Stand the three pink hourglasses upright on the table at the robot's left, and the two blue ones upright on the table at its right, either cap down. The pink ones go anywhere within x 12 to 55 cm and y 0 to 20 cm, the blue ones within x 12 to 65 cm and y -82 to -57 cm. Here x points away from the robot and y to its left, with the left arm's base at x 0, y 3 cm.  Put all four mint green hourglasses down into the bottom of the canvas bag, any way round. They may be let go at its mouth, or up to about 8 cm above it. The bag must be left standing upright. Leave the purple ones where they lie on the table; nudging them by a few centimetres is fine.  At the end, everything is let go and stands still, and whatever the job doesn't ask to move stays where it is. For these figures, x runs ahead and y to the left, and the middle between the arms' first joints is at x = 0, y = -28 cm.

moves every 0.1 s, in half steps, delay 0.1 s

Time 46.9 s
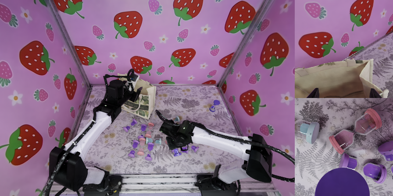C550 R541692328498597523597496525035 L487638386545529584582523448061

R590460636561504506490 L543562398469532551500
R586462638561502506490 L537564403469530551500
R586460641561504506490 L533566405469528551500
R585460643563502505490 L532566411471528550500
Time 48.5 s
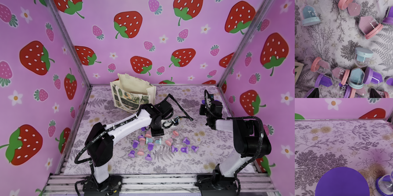C550 R601697400506544590600498494035 L517688343514598516510515402061

R503442528556502501490 L485536465469528542500
R503450514545502500490 L476532470477520534500
R503456510536502500490 L475534472481514525500
R503456505530502501490 L476530474487510518500
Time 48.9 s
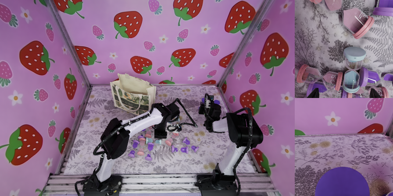C550 R602697404507529596600499493035 L519696341499600505498505400061

R502456504525500501490 L479528477488508512500
R501456502522500500490 L480522478490508512500
R503462501518500500490 L485514483491506509500
R502466499516502501490 L488508486493506508500
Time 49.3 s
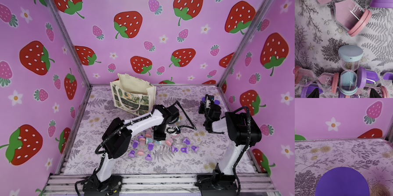C550 R602696405507524597600499493035 L517699340496600502497502400061

R502468499516502501490 L488506486493506508500
R502468499516502501490 L488506484493506508500
R502468499516500501490 L488506484493504508500
R502468499516500501490 L488506484493504508500
R502470499516500501490 L486506485493504508500
R502470499515502499490 L486506485493504508500
R502470499515502499490 L487506482493504508500
R502470499515502499490 L485506483493504508500
R502470499516500501490 L485506483493504508500
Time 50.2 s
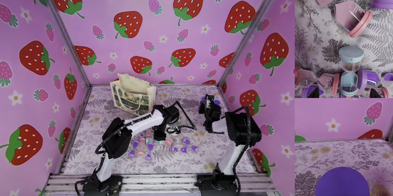C550 R602696405507524597600500493035 L518699340496600503496502400061

R502470499516500501490 L486504485493504508500
R502470499515500499490 L488502484493504508500
R502470499515502499490 L488502484493504508500
R502470499513502500490 L488502484493504508500
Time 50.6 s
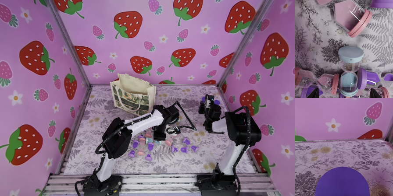C550 R602696405507524597600500493035 L517699340496600502496502400061

R502470499515502499490 L488502484493504508500
R502470499515500499490 L488502484493504508500
R502470499515500499490 L488502484493504508500
R502470499515500499490 L489502487495504507500
R502470499515502499490 L492500493496502504500
R502470499515502499490 L496498497
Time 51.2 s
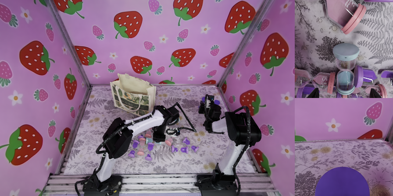C550 R602696405507523597600500493035 L516700338493600500495500400061

R502470499513502500490
R502474499512500501490 L499496503
R502474499512500501490 L502496504
R502474499512500501490 L502496504
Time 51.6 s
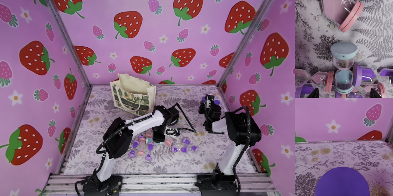C550 R602695405507522597600500493035 L516700338492600499494499400061

R502474499512502501490 L502496504
R502474499512502501490 L502496504
R502474499512502501490 L502496504
R502490499512500501490 L500514504502500499488
R502506499512500501490 L500534504502500499488
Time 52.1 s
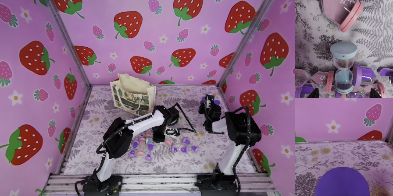C550 R602695405507522597600500493035 L516700338492600499494499400059

R502526499511500499490 L500554504502498499492
R502536499509502500490 L500566504
R503530501511502499490 L505566506
R504516503513502500490 L507560510504498496500
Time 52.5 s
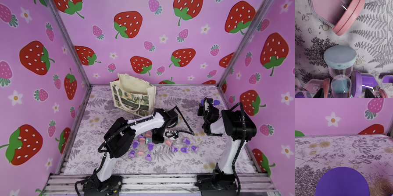C550 R602703404506524597600500493035 L514707337490599498494497400049

R502502504516500501490 L510550511505498493500
R501506502512500501490 L510544511505498493500
R503510501507500501490 L510536511504498494500
R503514501 L507530510504498496500
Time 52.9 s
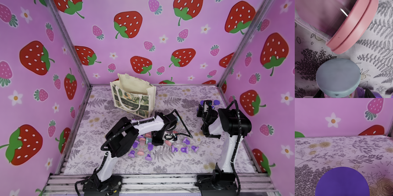C550 R602705405506518598600500493035 L514715337491600498494498400049

R504514498 L506520508
R504514498 L503512505
R504514498 L503502505
R504514498 L502496504
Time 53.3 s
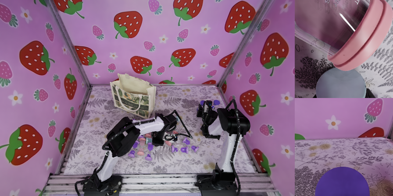C550 R602705405506515599600500493035 L515717337492600499494498400049

R504514498 L500498504
R504514498 L500498504
R504514498 L500498504
R504514498 L502498504
R504514498 L502496504
R502514499 L502498504
R502514499 L502498504
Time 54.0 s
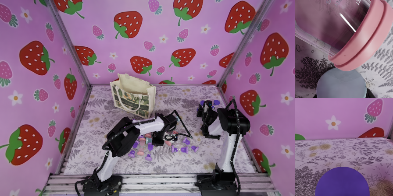C550 R602705405506515599600500494035 L515717337492600499494499400049

R502514499 L502498504
R502514499 L502498504
R502514499 L502498504
R502514499 L502498504
R501514497 L502498504
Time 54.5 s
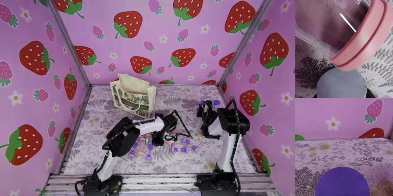C550 R602705405506515599600500493035 L515717337492600499494499400049

R501514497
R501514497
R501514497
R501514497
R500514496
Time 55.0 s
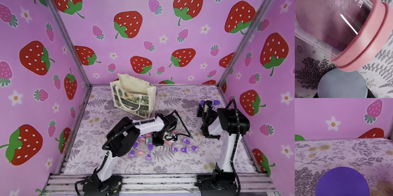C550 R602705405506514599600500493035 L516717338492600499494499400049

R500514496
R500512496
R500514496
R500514496
R500514496
R500512496
R500514496
R500512496
R500498496496500500527 L499498498500500500460
R500486496496500500527 L499498498500500500460
R500486496496500500525 L497498499500500500465
R498464501 L497498499500500500465
